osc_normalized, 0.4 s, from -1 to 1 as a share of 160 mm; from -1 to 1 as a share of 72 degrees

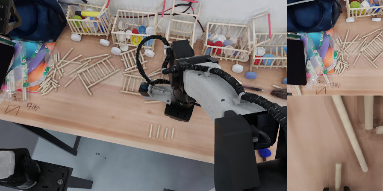R 255 -126 13, 0 0 -100, 99 -13 0, 14. L 274 279 293, 44 1 -90, 0 -100 -1, 94. Camera 20 -75 683, 36 7 -93, 20 -98 0

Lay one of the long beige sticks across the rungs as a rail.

[-0.009, 0.005, 0.246, 0.001, 0.005, -0.001, 1.00, 0.000, 0.000, 0.000, 0.000, 0.000, 0.000, -1.00]
